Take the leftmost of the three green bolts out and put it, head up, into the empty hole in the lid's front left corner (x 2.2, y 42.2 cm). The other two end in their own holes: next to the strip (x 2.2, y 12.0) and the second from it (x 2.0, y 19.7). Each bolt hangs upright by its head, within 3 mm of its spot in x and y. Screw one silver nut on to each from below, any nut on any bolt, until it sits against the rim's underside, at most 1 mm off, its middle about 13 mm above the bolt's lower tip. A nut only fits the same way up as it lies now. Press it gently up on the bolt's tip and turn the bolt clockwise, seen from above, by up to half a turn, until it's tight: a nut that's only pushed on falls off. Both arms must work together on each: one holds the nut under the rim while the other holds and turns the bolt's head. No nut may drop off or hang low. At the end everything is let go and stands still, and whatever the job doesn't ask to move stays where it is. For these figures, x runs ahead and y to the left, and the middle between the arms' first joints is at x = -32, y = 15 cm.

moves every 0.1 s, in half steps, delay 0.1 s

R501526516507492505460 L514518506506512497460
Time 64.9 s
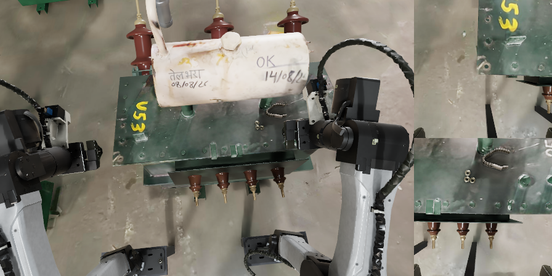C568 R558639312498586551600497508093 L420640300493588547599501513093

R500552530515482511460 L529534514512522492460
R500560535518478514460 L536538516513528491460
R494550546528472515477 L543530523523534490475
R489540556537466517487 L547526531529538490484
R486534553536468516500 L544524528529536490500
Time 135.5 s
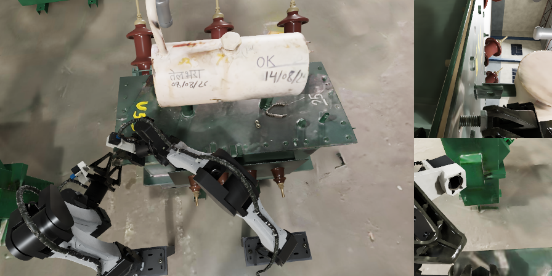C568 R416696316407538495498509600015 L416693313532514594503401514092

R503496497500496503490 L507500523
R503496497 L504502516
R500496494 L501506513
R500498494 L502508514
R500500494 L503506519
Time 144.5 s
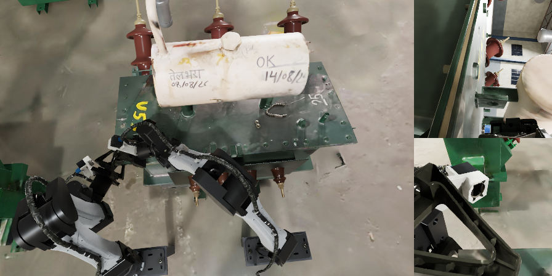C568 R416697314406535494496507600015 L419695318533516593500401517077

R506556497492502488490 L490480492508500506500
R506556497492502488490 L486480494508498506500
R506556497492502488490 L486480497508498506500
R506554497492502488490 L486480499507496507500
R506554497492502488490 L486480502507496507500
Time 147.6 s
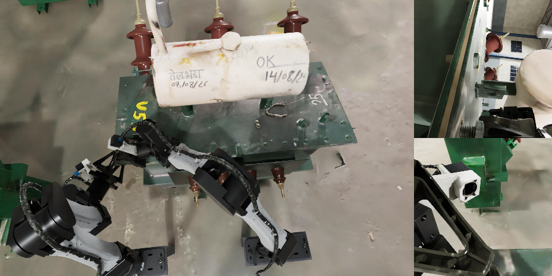C568 R416697314406535493495508600015 L418694315536516592498402517077

R506534497493502490490 L488486505508496509500
R506532497493502490490 L486486502508496509500
R506532497493502490490 L483486496508496509500
R506530497493502490490 L485486498510496508500
R507528499493502490490 L486488499508496509500
R506528497495502491490 L488486505508496509500
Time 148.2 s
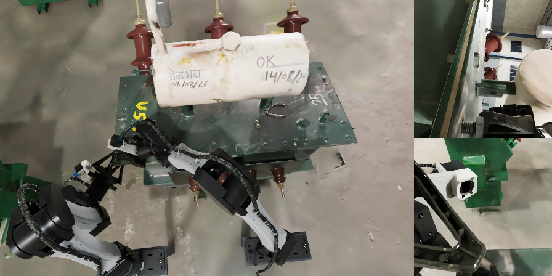C568 R416697314407535493496508600015 L418694314536515592498401517077

R506528497495502491490 L488486505508496509500
R506528497495502491490 L490486507508496509500
R507528499495502491490 L490486507508496509500
R507528499495502491490 L490488507508496509500
R507528499495502491490 L490488507508496509500
R506528497495502491490 L490488507508496509500
R506528497495502491490 L490486507508496509500
R506528497495502491490 L490488507508496509500
R507528499495502491490 L490488507508496509500
R510536493492506485490 L490488507508496509500
R512542489490510480490 L490488507508496509500
R513546488487512477490 L490488507508496509500
R515550484486516472490 L491488505507496507500
R516554482486516470490 L491490505508496509500
R519558480485516468490 L491490505507496507500
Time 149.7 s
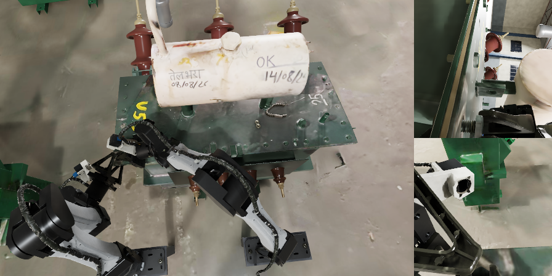C568 R416698315407538495499509600015 L418694314536515592499401517077

R522562477483514467490 L491490505508496509500
R524558476484500471490 L491490505508496506500
R525558477484486474490 L493490504508496506500
R525558477484484477490 L493490504510496508500
R526558479484488479490 L493490504510496508500
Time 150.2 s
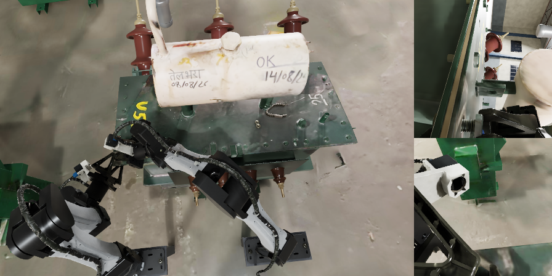C568 R416698315410543497502510599015 L418694314536515592499401517077

R526558479485492481490 L493490504510496508500
R526558479484494482490 L493490504510496508500
R526558479484496482490 L493490504510496508500
R526556479484496482490 L491488505510496508500
R526552479484496482490 L493482507510496508500
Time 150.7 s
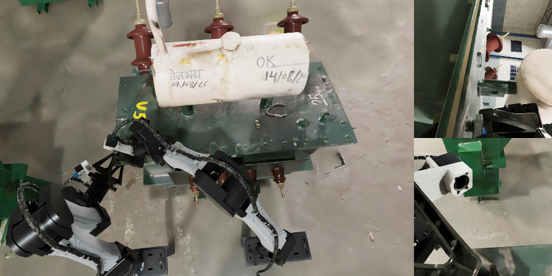C568 R416699314411545495499509600015 L418695314536515592498401517077

R526552479484496485490 L493480507510496508500
R526552479484496485490 L493480507510496508500
R526552479482496484490 L493480507510496508500
R526552479482496484490 L493480507510496508500
R526552479482496484490 L493478507511496509500
R526552479482496484490 L491478505509498510500
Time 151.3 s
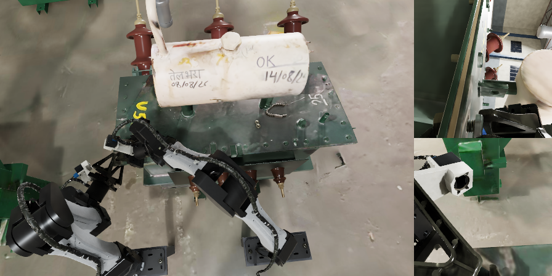C568 R416699314411545495499509600015 L418695314536515592498402517077

R526554479482498484490 L493478504509498510500
R526554479482498484490 L493478504509498510500
R526554479482498484490 L493478504509498510500
R526554479482498484490 L493478504509498510500
R526554479482498484490 L491478505509498510500
R526556479482498484490 L493480504509498510500
R526556479482498484490 L493480504509498510500
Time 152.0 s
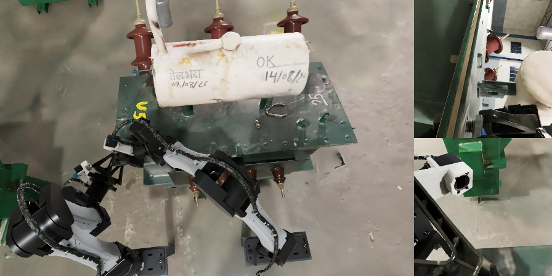C568 R415698314411544495499509600015 L417695314535515592498402517077

R526556479482498484490 L493482504509498510500
R526556479482498484490 L497484503508500509500
R526556479484498482490 L498484504508500509500
R526556479484498482490 L498484504508502509500
R526556479484498482490 L498484504510502508500
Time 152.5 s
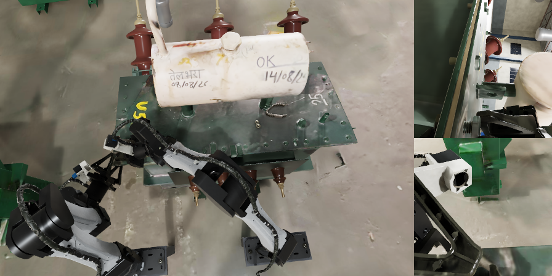C568 R415698314410544495498509600015 L417695314534515593498401517077

R526556479482498484490 L498484504510502508500
R526556479482498484490 L498484504510502508500
R525548480484498485490 L501486504508502506500
R525548480484498485490 L501486504508502506500
R524558478484504488490 L501486504508502506500
R525566477485508489490 L501486504508502506500
